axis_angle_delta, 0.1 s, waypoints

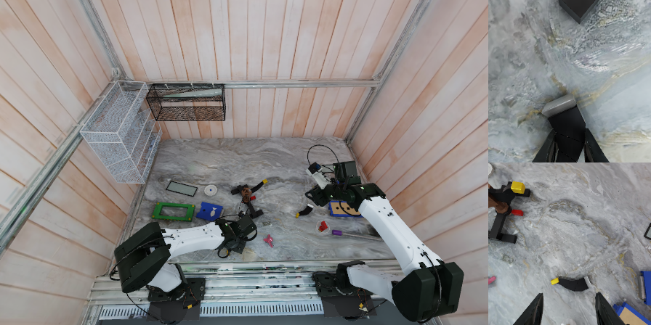R 297 -217 178, 51 35 -79, 56 -83 0, 49. L 161 93 16, 24 -9 -97, -40 -92 -2, 26. Camera -117 59 880, 63 -1 -78, -2 -100 0

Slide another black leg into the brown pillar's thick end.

right position: -0.1 0.0 0.1; rotation: -0.89 -0.45 0.07 0.2; gripper: 5.0
left position: -0.1 0.0 0.0; rotation: -0.21 0.79 0.58 0.5; gripper: 1.2
